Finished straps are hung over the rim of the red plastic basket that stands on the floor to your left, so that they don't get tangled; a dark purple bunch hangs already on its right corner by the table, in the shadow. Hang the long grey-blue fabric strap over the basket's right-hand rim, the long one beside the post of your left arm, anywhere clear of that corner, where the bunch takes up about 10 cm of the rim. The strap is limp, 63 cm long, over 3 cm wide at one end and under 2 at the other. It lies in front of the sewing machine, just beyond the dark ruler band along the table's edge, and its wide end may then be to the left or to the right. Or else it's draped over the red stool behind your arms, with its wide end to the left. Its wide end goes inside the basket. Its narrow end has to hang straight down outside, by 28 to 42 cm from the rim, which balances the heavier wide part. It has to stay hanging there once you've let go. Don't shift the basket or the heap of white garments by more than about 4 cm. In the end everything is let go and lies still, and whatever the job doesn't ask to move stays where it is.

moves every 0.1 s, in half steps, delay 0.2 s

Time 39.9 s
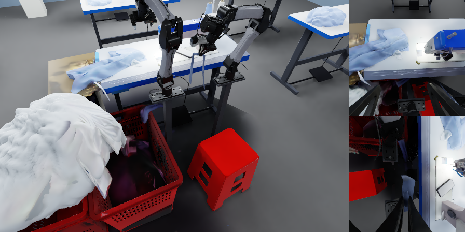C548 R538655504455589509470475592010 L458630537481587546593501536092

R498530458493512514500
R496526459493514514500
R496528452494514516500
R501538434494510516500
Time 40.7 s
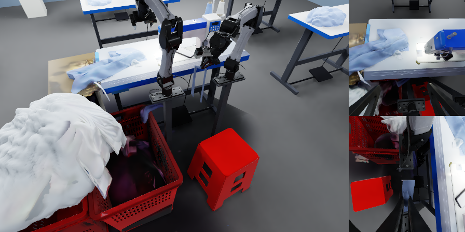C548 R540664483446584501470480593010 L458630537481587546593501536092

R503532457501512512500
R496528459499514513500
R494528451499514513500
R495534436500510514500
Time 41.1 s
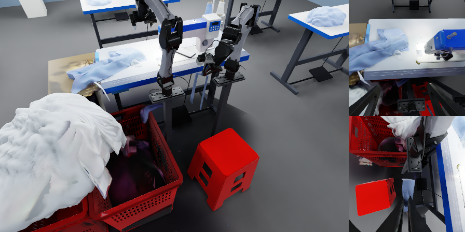C548 R542668472443582498470481594010 L458630537481587546593501536092

R493524454501510512500
R482512452497510514500
R469506444496510515500
R466510424496506515500
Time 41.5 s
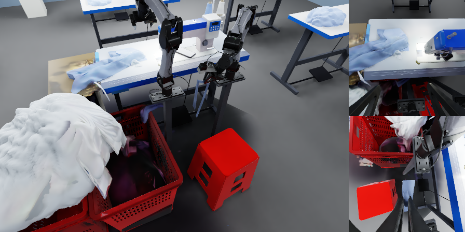C548 R543674463442581499471480594010 L458630537481587546593501536092

R473508446499506513500
R465506449499506513500
R454504446499504513500
R445510433501504512500
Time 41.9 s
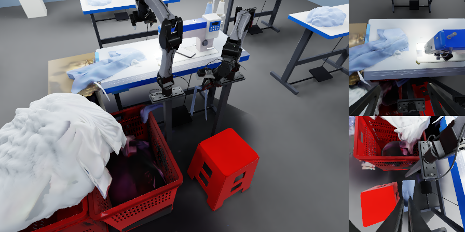C548 R539676452440580498472482594010 L458630537481587546593501536092

R457510457501504509500
R452508460503502508500
R443508461504500507500
R429510449504500507500
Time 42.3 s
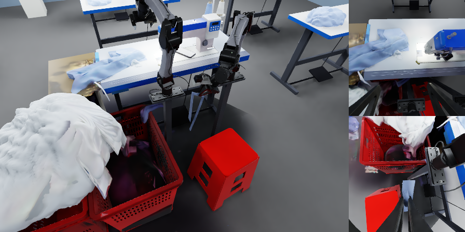C548 R534678442438578495472483595010 L458630537481587546593501536092

R447514464506500506500
R455514470507498503500
R462512475507498503500
R459514472
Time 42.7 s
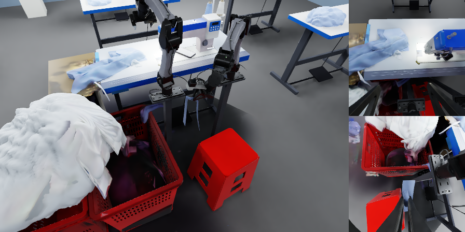C548 R526679434437577495472483594010 L458630537481587546593501536092

R464518479
R472518483
R480516492
R481514493
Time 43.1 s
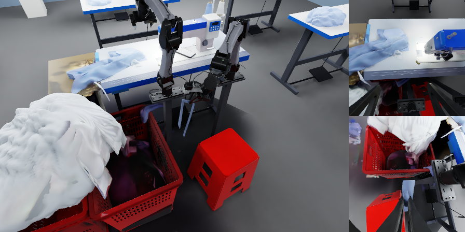C548 R520679430436576495471482594010 L458630537481587546593501536092

R482516495
R481516493
R481518493
R483518492
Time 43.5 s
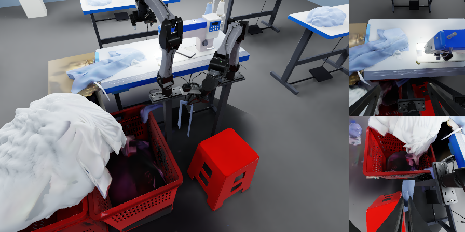C548 R518679428435576495471482594010 L458630537481587546593501536092

R484520494
R488520501505500497500
R493518504505500497500
R494518506506500498500
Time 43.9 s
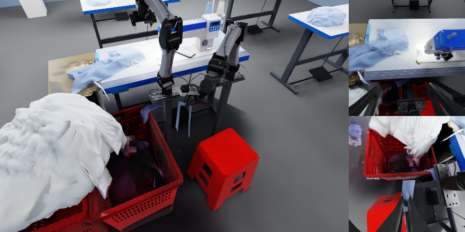C548 R517680426435576494471482594010 L458630537481587546593501536092

R494516506
R494516506
R496516505
R496512505
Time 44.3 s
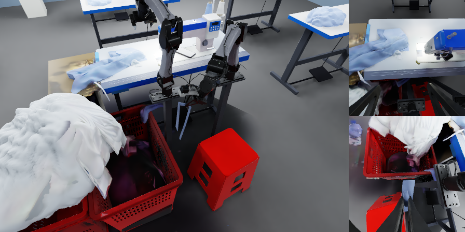C548 R516680426435576495471482594010 L458630537481587546593501536092

R499506503
hold
hold
hold
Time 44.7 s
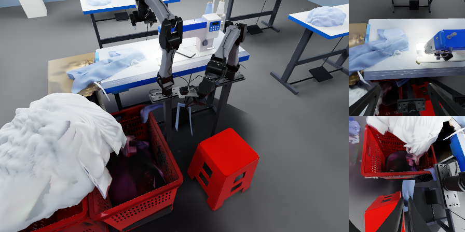C548 R516682426436577496471481594010 L458630537481587546593501536092

hold
hold
hold
hold
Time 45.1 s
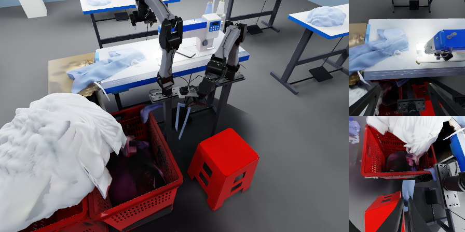C548 R516682426436577496471481594010 L458630537481587546593501536092

hold
hold
hold
hold
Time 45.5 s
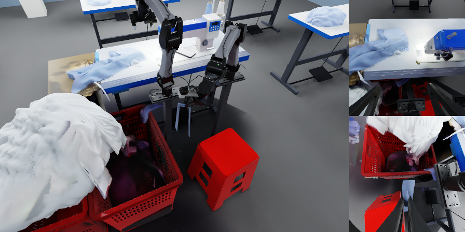C548 R516682426436577496471481594010 L458630537481587546593501536092

hold
hold
hold
hold
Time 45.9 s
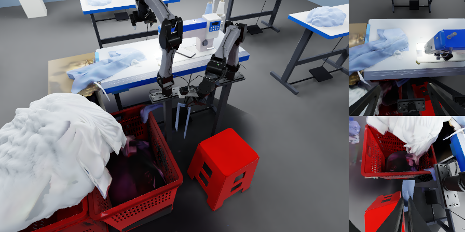C548 R516682426436577496471481594010 L458630537481587546593501536092

hold
hold
hold
hold
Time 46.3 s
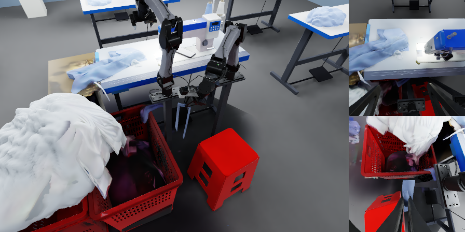C548 R516682426436577496471480594010 L458630537481587546593501536092

hold
hold
hold
hold
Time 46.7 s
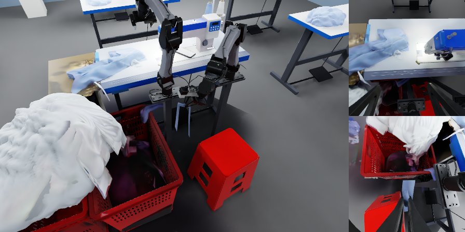C548 R516682426436576496471480594010 L458630537481587546593501536092

hold
hold
hold
hold
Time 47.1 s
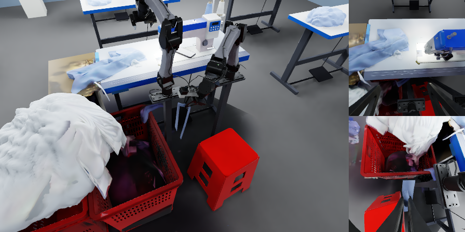C548 R516682426436576496471480594010 L458630537481587546593501536092

hold
hold
hold
hold
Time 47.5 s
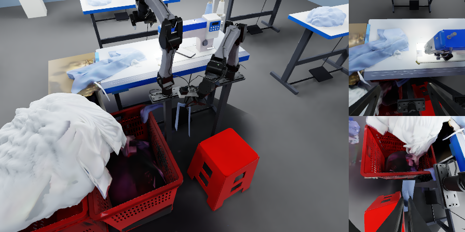C548 R516682426436576496471480594010 L458630537481587546593501536092

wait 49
R483502492499500498500
R466502485496498498500
R439504471493498497500
R419502458491496497500
R432500456491496497500
R434500453488492496500
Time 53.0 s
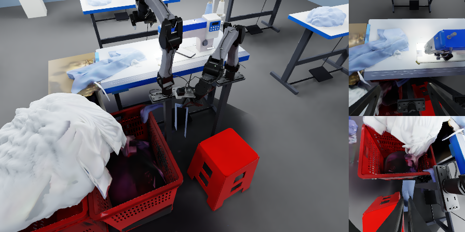C548 R509683425436577498473480594010 L458630537481587546593501536092

R434500448488490493500
R430500446487492495500
R426510451488492493500
R430524458492492491500
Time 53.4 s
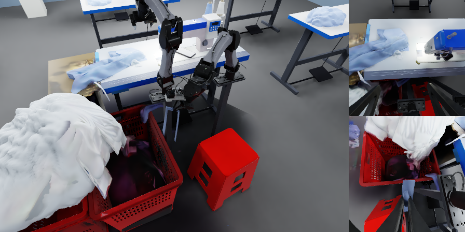C548 R497683419435576494472484595010 L458630537481587546593501536092

R439530459493490490500
R454554468495490489500
R470572477497490488500
R480574477496490491500
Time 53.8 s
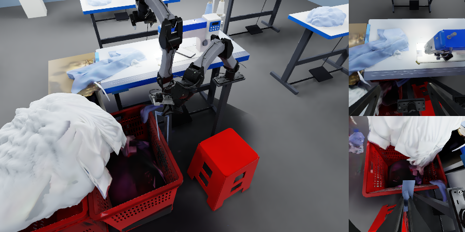C548 R486686413436576491472488595010 L458630537481587546593501536092

R487576477491492494500
R494574477489494498500
R499574481488494501500
R503584483490494499500
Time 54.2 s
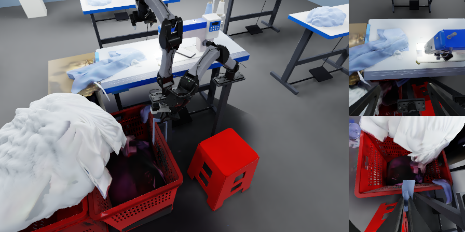C548 R485699414439579491470487594010 L458630537481587546593501536092

R506592484490494499500
R507588481490494499500
R509588482490494499500
R511588481488496501500
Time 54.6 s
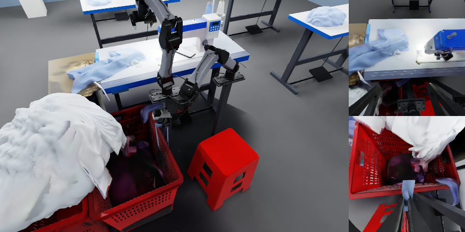C548 R487712416439579492470486594010 L458630537481587546593501536092

R512582482488496501500
R513586484488496501500
R518588483488496501500
R517578482488496501500
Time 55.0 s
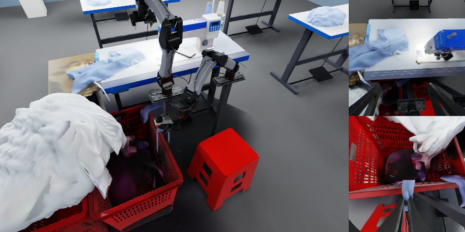C548 R488725417439579492470486594010 L458630537481587546593501536092

R520580479488496501500
R522574478488496501500
R520562479488496501500
R518554481490498499500
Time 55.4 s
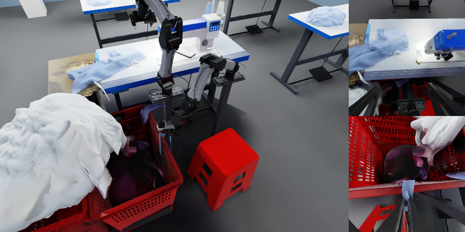C548 R491737418439579491469487594010 L458630537481587546593501536092

R517546482490498499500
R515542483490498499500
R516540484492498498500
R514534486492498498500
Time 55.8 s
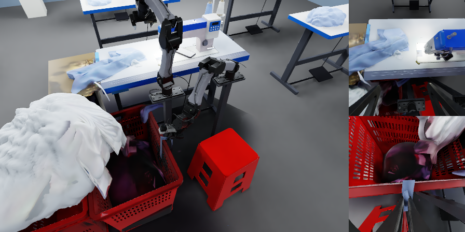C548 R492743418439579490469488594010 L458630537481587546593501536092

R514532486492498498500
R514530486492498498500
R515532487493498497500
R517536489493498497500
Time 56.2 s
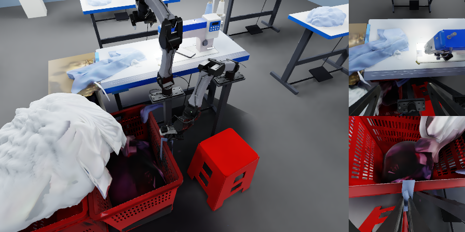C548 R493746418438578490469488594010 L458630537481587546593501536092

R518536490495498496500
R517530489495498496500
R514524488496498498500
R513518487494498499500
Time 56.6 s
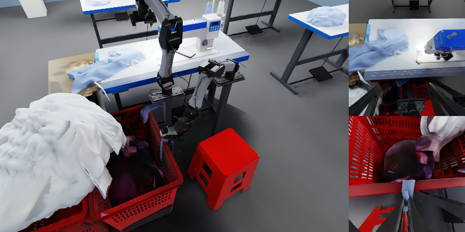C548 R494749419439578490469488594010 L458630537481587546593501536092

R512516485494498499500
R511516488494498499500
R510516491496498498500
R510514491
